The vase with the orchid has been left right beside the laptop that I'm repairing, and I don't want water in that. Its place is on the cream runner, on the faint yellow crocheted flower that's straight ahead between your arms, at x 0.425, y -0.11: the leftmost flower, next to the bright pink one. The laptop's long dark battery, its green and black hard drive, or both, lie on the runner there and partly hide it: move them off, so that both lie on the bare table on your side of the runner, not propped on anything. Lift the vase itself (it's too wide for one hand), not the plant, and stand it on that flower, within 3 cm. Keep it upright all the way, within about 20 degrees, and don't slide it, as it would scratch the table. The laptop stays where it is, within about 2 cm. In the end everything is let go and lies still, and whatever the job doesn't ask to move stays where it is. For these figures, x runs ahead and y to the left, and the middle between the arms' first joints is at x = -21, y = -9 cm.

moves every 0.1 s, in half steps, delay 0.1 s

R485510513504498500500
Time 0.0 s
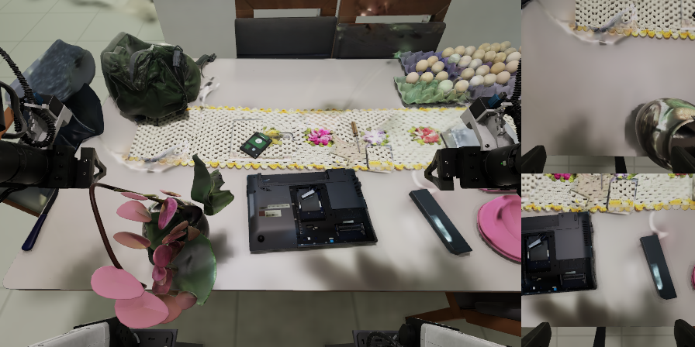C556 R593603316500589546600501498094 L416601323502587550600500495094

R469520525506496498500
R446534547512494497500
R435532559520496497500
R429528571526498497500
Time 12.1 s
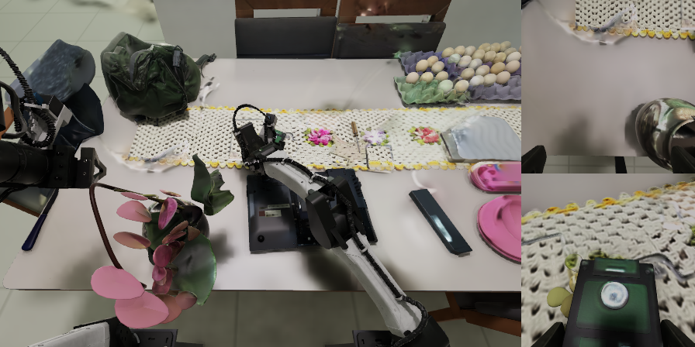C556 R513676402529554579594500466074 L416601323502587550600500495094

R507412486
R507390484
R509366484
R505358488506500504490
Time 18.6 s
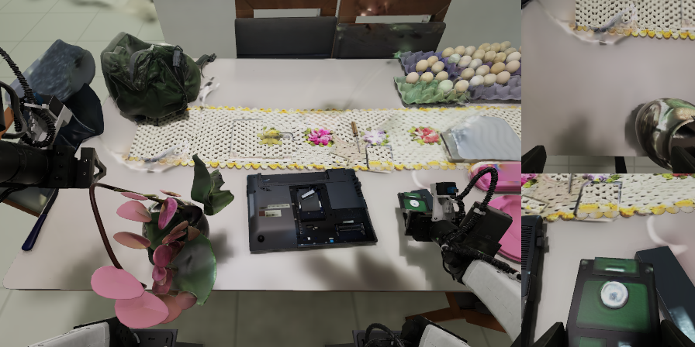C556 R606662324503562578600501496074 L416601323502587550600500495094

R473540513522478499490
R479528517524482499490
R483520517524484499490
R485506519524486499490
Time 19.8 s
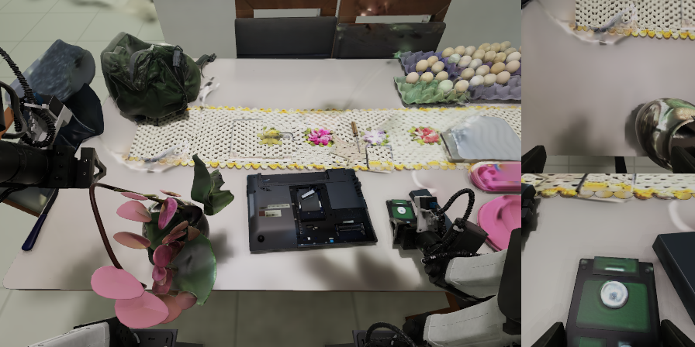C556 R606677327499556583600497503080 L416601323502587550600500495094

R473500489504490508500
R478498493504490508500
R484496499504492506500
R490496500502494504500
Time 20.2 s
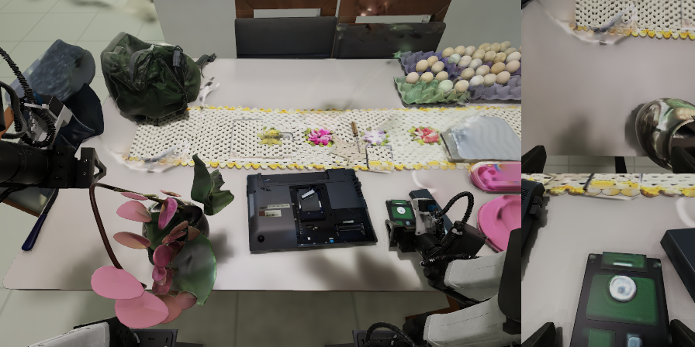C556 R604677325496555583600499505087 L416601323502587550600500495094

R492498498
R496500498
hold
hold
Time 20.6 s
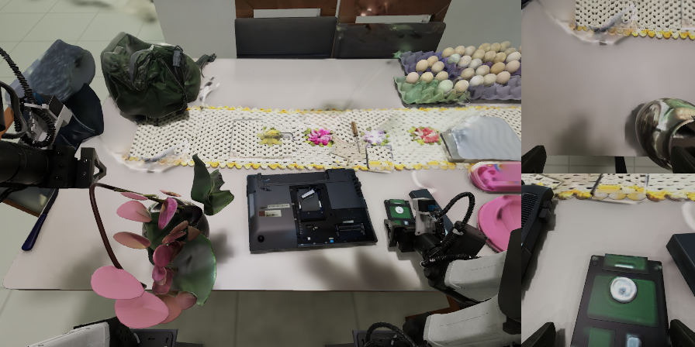C556 R603677326493554584600501507087 L416601323502587550600500495094

hold
R502484498498502500506 L498504500502502502500
R504466498498502500506 L494510500504504502500
R504440500 L490518500506508504500
R506426500 L486518501512514505500
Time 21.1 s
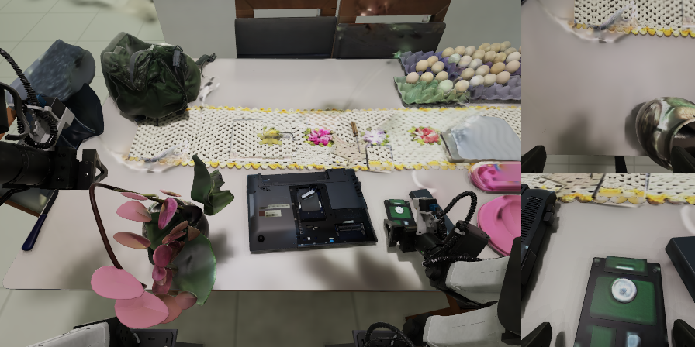C556 R602673325493553584600500508093 L416603323502587549600500494094

R492432500496496504500 L482518503518520509500
R478446495494492506500 L484520505524524509500
R441464487494482510500 L486520509527528511500
R415468484496474510500 L487520513529530511500
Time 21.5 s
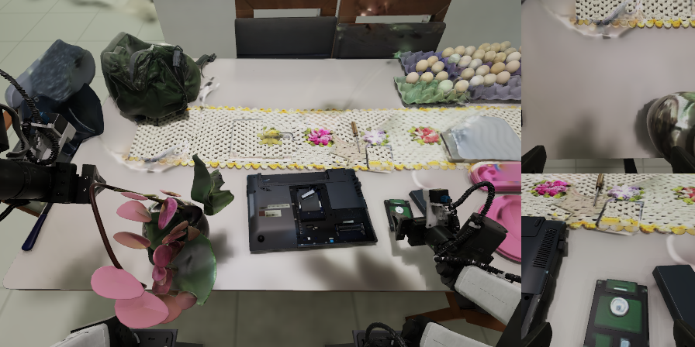C556 R602662325493551586600499509093 L412610321502586551599504489094

R393466485500464510500 L489518517529532511500
R383470481503462512500 L491518516531534511500
R381482477501462512500 L495518514531534513500
R379490474501462514500 L497518514531534513500
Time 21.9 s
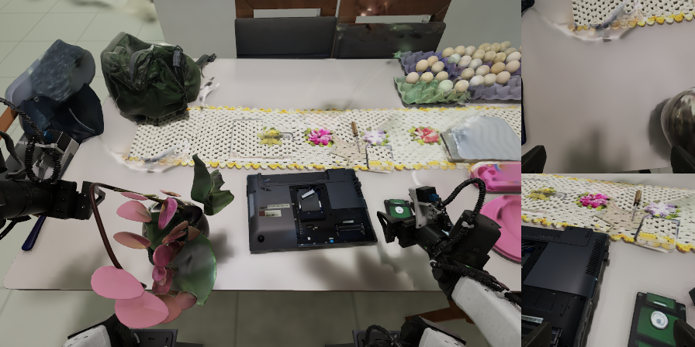C556 R587655324476547585596499527093 L408617321504582557598509480094

R383490475499462514500 L499516512531534513500
R385490477501464514500 L499516512531534513500
R387486479503466514500 L500516510531534513500
R387486479503466514500 L502516510531534515500
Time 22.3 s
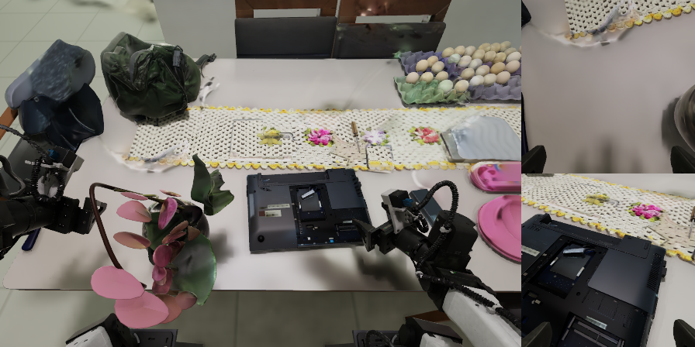C556 R568653321456544578587502549093 L407624320508578563594515470094

R389476485509468514500 L506516510531534515500
R392468493513470511500 L506516508531534515500
R394470495513472511500 L508516506531534513500
R398474499513474511500 L508516504531534513500
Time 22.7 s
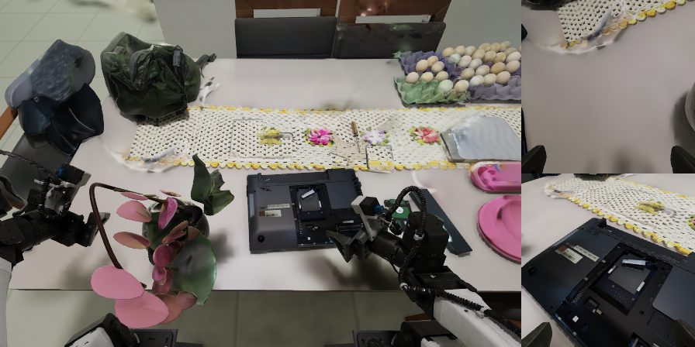C556 R548652316436540566573505568093 L406631319512573568589522461094

R400474503515476511500 L512516503531534513500
R398470505517476511500 L516518501533534515500
R394464509519476511500 L518518501533534515500
R393456515521476513500 L518516499531534515500
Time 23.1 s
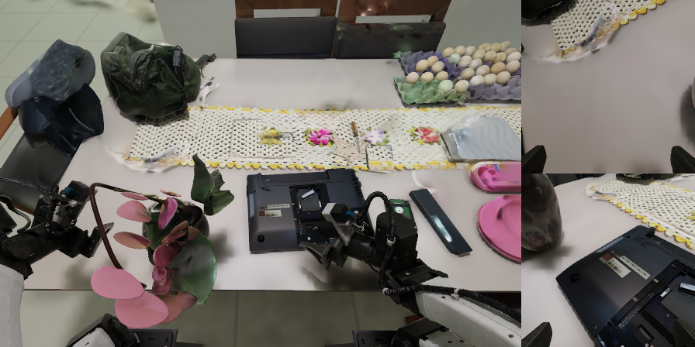C556 R531654311422537551557507582093 L406638317517567572583529453094

R391446521525476515500 L518516499531534515500
R389444523525474517500 L520516497531534515500
R389450521525472519500 L524520495531534513500
R389456517523470519500 L528518493531534513500
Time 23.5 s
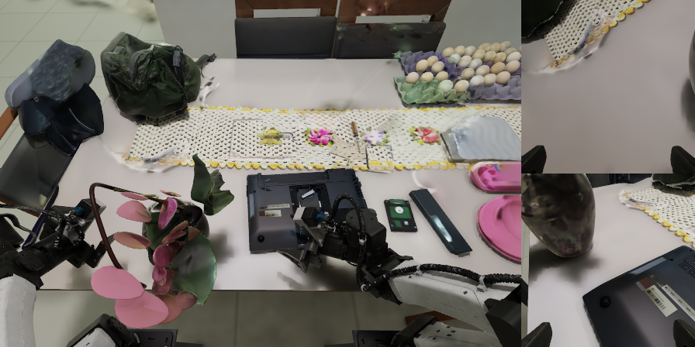C556 R514653310413533537541504591093 L407644315522562575576538446094

R390462511523468519500 L530518493531534513500
R390466507523464517500 L530520491531534513500
R390476507523462517500 L532520489531532513500
R390486505523460515500 L531522487531532513500
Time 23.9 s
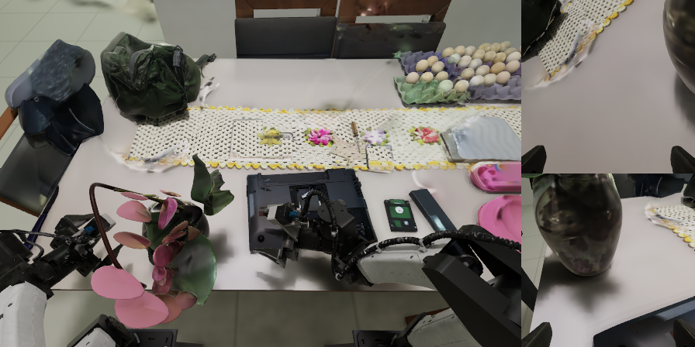C556 R499653312407527523524501597093 L410650313529556578566547442094

R392502503521466513500 L534520488529530511500
R396510499519470513500 L532516491526528509500
R412512498515480511500 L528508493522524507500
R428510501512488509500 L524504493520520503500
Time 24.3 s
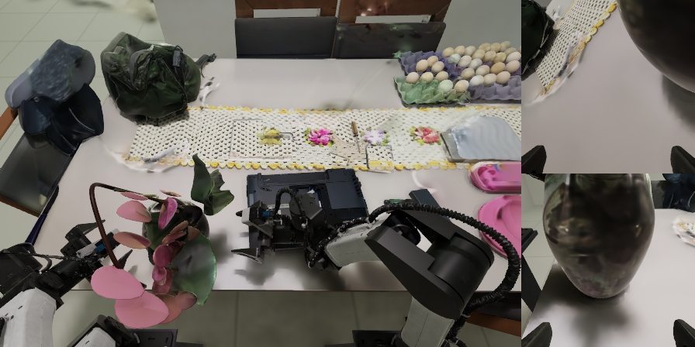C556 R484658312403523508507497600093 L413656311534551579557555439094

R452498502510494510500 L518498495516514501500
R468488505510498508500 L516496497512510497500
R478486505508500508500 L516494499510508496500
R480486505508500506500 L514492499508506494500
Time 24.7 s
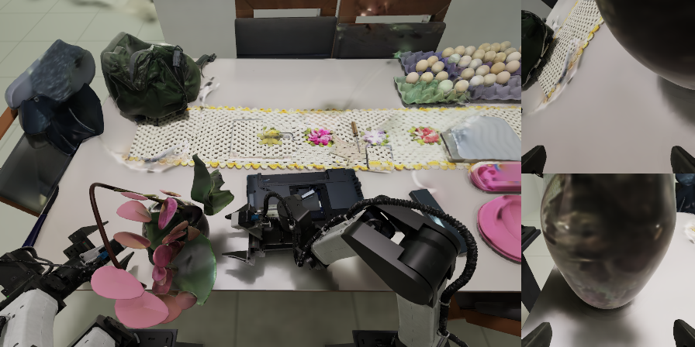C556 R479660312402521505503495600093 L413657311536549579552560439094

R480486505506500506500 L516494497508506494500
R480488505506500504500 L516494497508506492500
R484492505504500504500 L514496497506506494500
R492498504 L508494498504504496500
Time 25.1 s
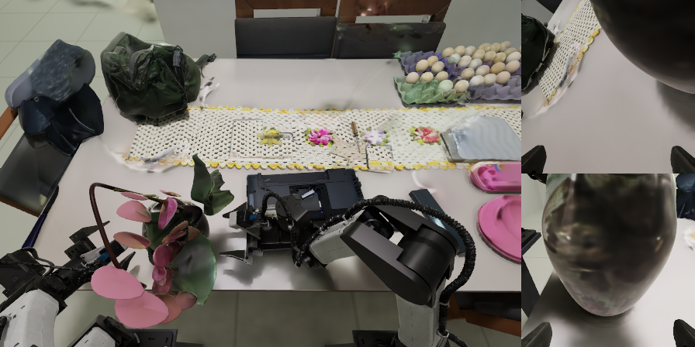C556 R477658312402519504503493600093 L414656311538547580551561439094

R498502504 L504498498
R500502504
R500500504
hold
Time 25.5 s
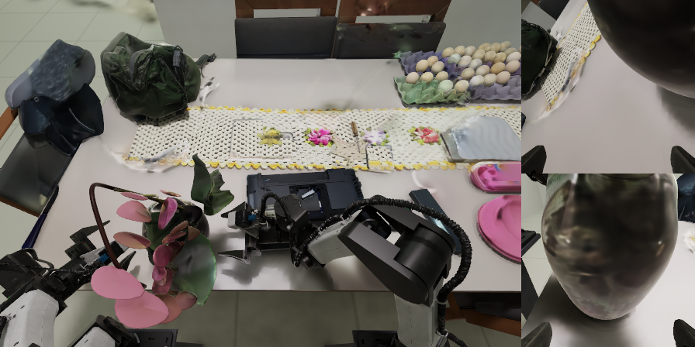C556 R476658312402518504503492600093 L415656311540545580551562440094

hold
hold
hold
hold
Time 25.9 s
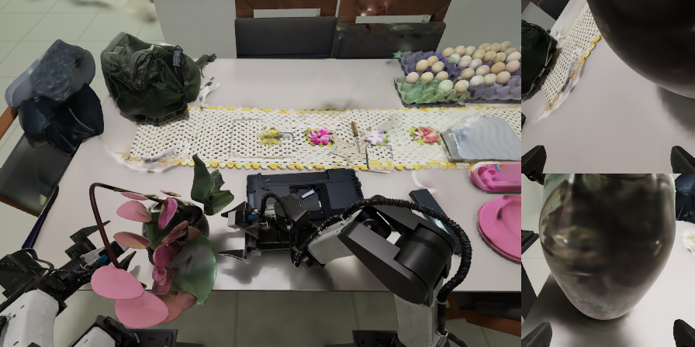C556 R476658313402518505503492600093 L415656311540545580551562440094

R498510494 L518510497500508504500
R496520490 L534518496502516508500
R486522491 L552528500507528512500
R476520495 L562532507509536518500
R466512500 L559530513513538521500
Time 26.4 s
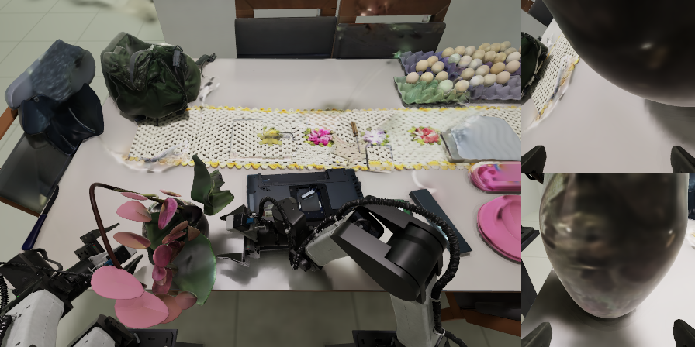C556 R475661311402519504503492600093 L421659310546546576545561435094

R458508506 L551526518517536523500
R462506506 L539524520517530523500
R470508505 L531520521519526523500
R480504505 L519514519517520521500
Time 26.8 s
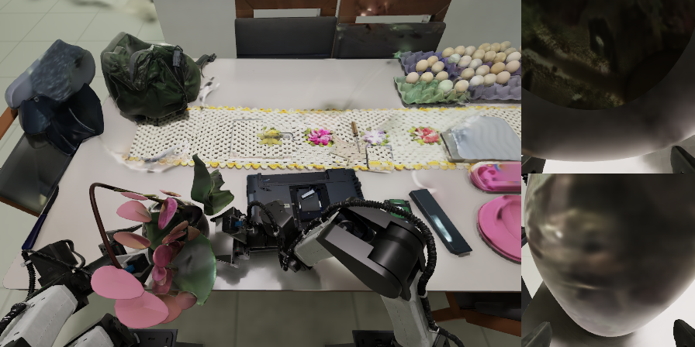C556 R468663311402518504502490599093 L431663310559545567529566430094

R484504505 L513512517515514519500
R486500501496502500500 L517506511511512512500
R484496495498500502500 L524504503508514502500
R479488485498496504500 L534500492504516492500
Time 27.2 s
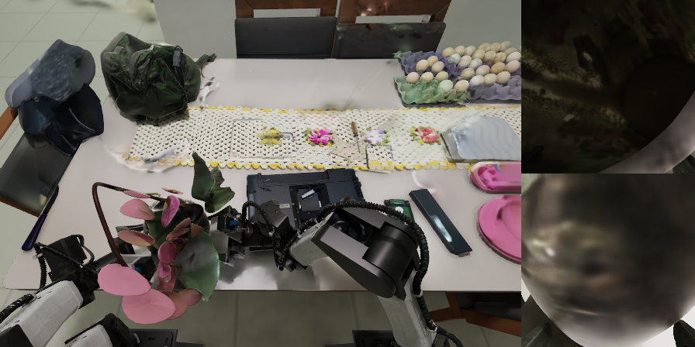C556 R466663313402518506504489599093 L434664312563543564520570432094

R475478479500494506500 L549496482501520482500
R469470473502490508495 L561488471499524474500
R462462468505488512495 L572482463496530466500
R458452464507486514495 L580476456496534460500
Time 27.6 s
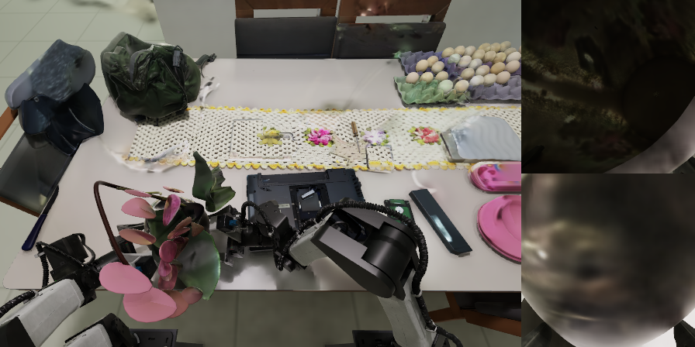C556 R466663313402518508506489599093 L435664313564542564520571433094

R452442462509484518508 L588470452498538456500
R450408462515484525500 L586460458502540456500
R446376462521482531500 L586452462506542456500
R444332461528482541500 L585442466512542455500
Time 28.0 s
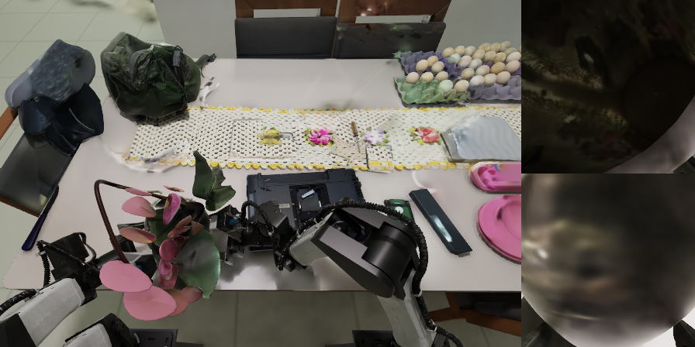C556 R466663314402518508507489599093 L435664313565542564520571433094

R442290461536480548500 L583430468518544457500
R442270457538478552500 L583424468520546457500
R442252455543476556500 L583418466522548455500
R442238453545476560500 L581408466524548457500
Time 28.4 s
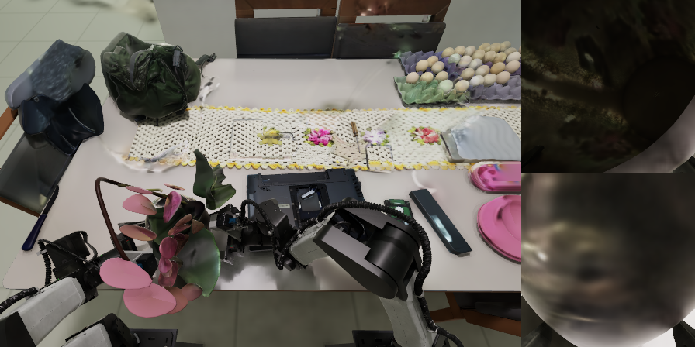C556 R466663315402520509508490599093 L435664314565542564521571433094

R442226451547476564500 L581398468526548457500
R444212451547476566500 L581382468528548459500
R446204448547476566500 L581368468528550459500
R447198446545474564500 L583362466526550459500
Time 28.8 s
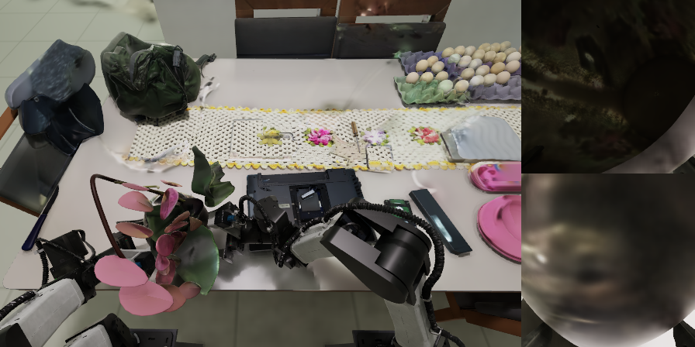C556 R466660315403521510508490599093 L435661314564541565521572433094

R451200442543474562500 L582360462524550459500
R451212438541472562500 L584372458524550459500
R453226436541472562500 L584384458522550459500
R453242436541472562500 L584400458522550459500
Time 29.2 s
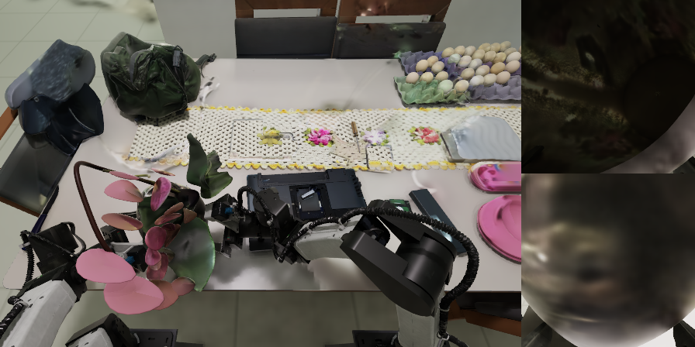C556 R466651316403520511509488599093 L435652315564540565521573435094

R453250436541472562500 L584408458522550459500
R453254436541472562500 L584412458522550461500
R453254438541472562500 L584412458522550461500
R453254438541472562500 L584412458524550461500
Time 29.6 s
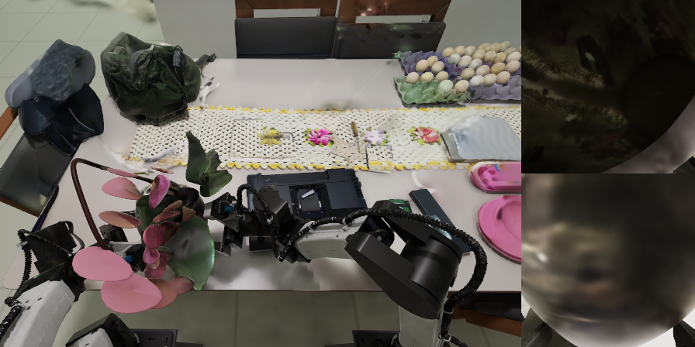C556 R466650316403521511509489599093 L435651315564540565522573435094

R451256438543472562500 L584412460524550461500
R451256438543472562500 L582414460524550461500
R451256438543472562500 L582414460524550461500
R451262444541472562500 L584414464524552461500
R452266450541472560500 L587416470524554463500
R452276462541474558500 L589418480522556463500
R453288472539474556500 L594422490522558465500
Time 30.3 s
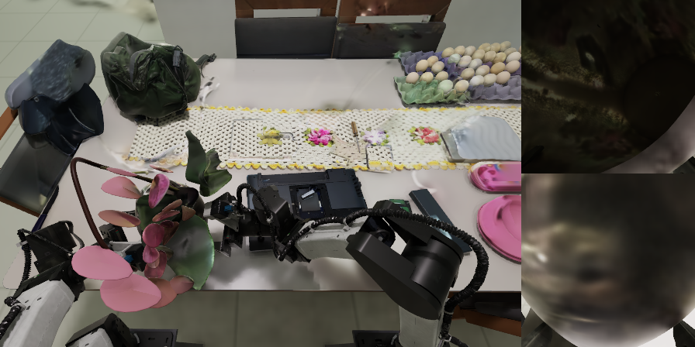C556 R466650316403521511509489599093 L435651316565540565522572434094

R453300484539474554500 L598424501524562465500
R452314494538472552500 L601426509525562467500
R448316504540470552500 L601422521529564471500
R444314511542470552500 L603418527531564475500
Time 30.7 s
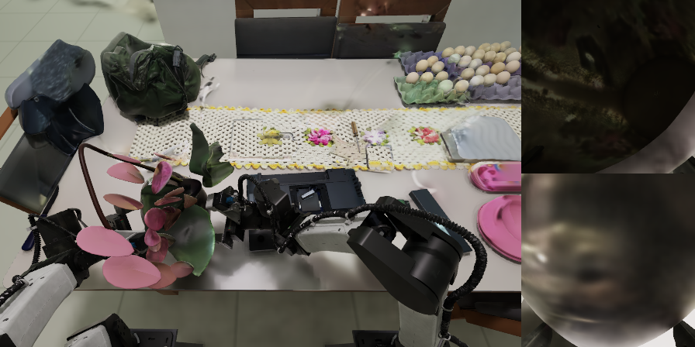C556 R467650322404523513512492599093 L436652322568541561521569431094

R447310512544470550500 L609414529533564474500
R447308512546470550500 L616410531535566474500
R448310508546468548500 L621412526537566472500
R450312506546468548500 L625414526537568474500
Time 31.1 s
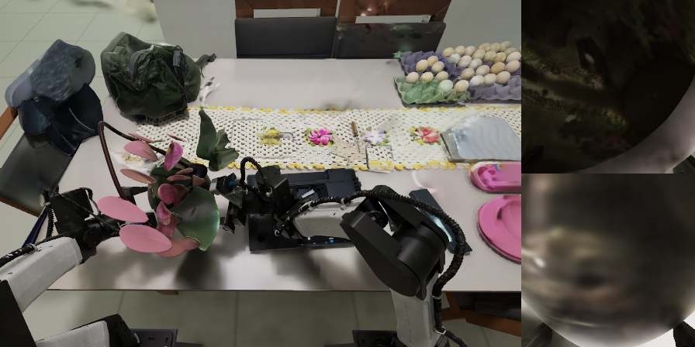C556 R468651332404523515514492599093 L437653333568542559518569430094

R450314502546468546500 L631414522537568474500
R450314500546468546500 L635410522537568476500
R450314500548466544500 L639408520537568476500
R448316500548466544500 L643408519537570476500
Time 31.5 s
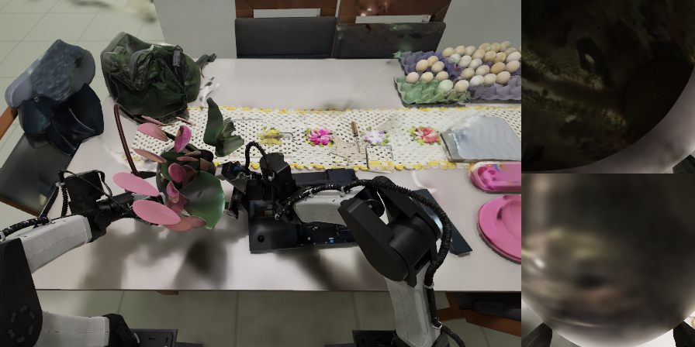C556 R471652343404523517516492598093 L440653344570542558516569430094

R450318498546466542500 L649410519537570476500
R450322496546466540500 L655410517537570476500
R450322492546464540500 L661410513537570476500
R450322492546464538500 L663408513539570476500
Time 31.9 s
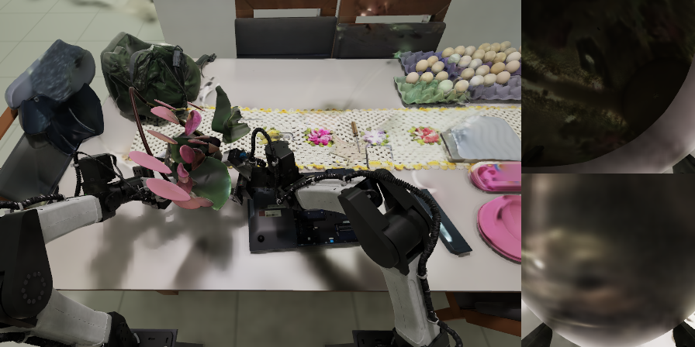C556 R474652353405523519518492598093 L443653355571542556514570430094

R450324492546464538500 L669406510539572476500
R450324490546464536500 L675404508539572476500
R449324488546462536500 L678402506539572478500
R449326486546462534500 L684402504539572478500
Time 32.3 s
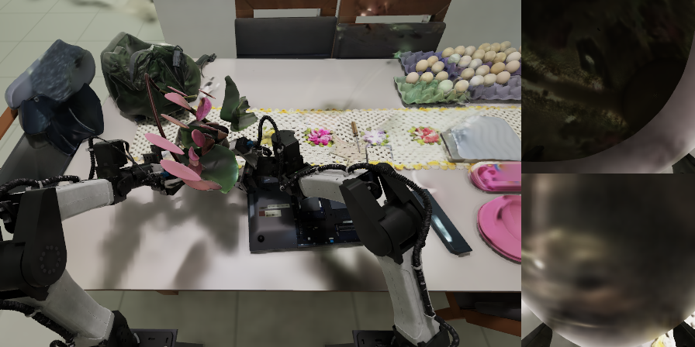C556 R479653363405523521520492598093 L448653366573542555512570430094

R449330484546462534500 L690402499539572478500
R449334482544462532500 L694404495537572478500
R447340478541460530500 L700408491537572478500
R447342478541460528500 L704410489535572478500
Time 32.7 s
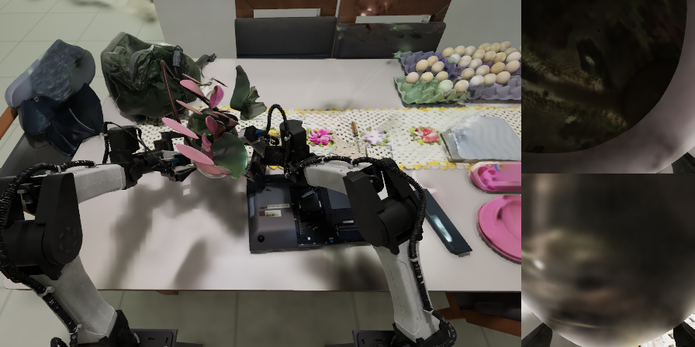C556 R484652372405522524522490597093 L453653376574541554510572432094

R447346476541460528500 L710410484535572476500
R447348474539460526500 L715410480535572478500
R447350472539460526500 L719410476535572478500
R447352470539458526500 L725408472535572478500
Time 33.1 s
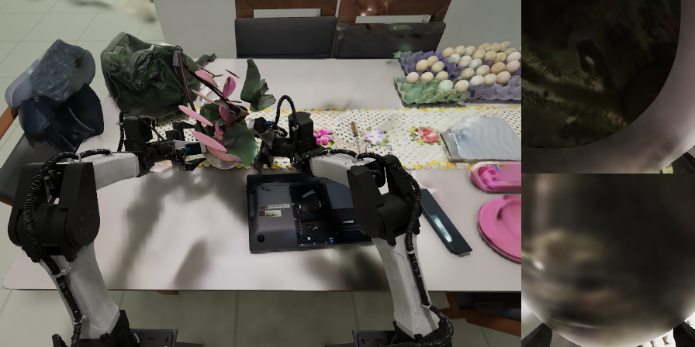C556 R490653381406522526524490597093 L459654385575540552508573432094

R447352470539458524500 L729406467535572478500
R446354468539458524500 L735406463535572476500
R446356466537458522500 L738404459535572476500
R446358466537458522500 L742404455535572476500
